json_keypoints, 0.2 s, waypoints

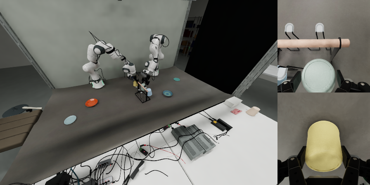R 193 47 65, -19 23 -95, -82 -57 3, 68. L 420 80 133, 6 -47 -88, -99 -12 -1, 76. Camera 1357 -377 828, -73 30 -62, 39 92 0
{"right": {"points": [216.4, 19.4, 179.4, 229.4, 72.2, 63.7, 157.3, 22.1, 66.1]}, "left": {"points": [412.8, 136.2, 239.2, 372.6, 74.5, 132.9, 468.2, 86.1, 133.7]}}

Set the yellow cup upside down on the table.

{"right": {"points": [217.7, 26.9, 178.7, 215.5, 68.5, 63.7, 176.9, 40.2, 64.2]}, "left": {"points": [412.1, 139.0, 238.4, 371.6, 77.7, 131.8, 467.8, 89.4, 132.6]}}
